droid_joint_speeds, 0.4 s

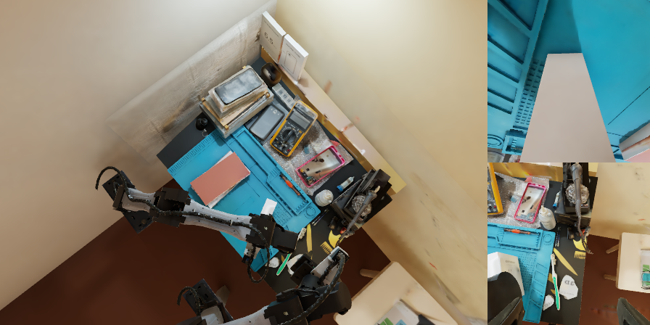R joints -20 83 97 -71 -20 -25, 336 -291 314, 60 14 -79, 20 -98 -2, 79. L joints -54 132 118 -76 -12 99, 295 -111 79, 16 12 -98, -47 88 3, 30. Camera 205 -138 1392, 13 16 -98, 78 -62 0

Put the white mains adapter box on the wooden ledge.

[0.00, 0.00, 0.00, 0.00, 0.00, 0.00, 0.16, 0.00, 0.00, 0.01, -0.02, 0.00, 0.00, 0.83]
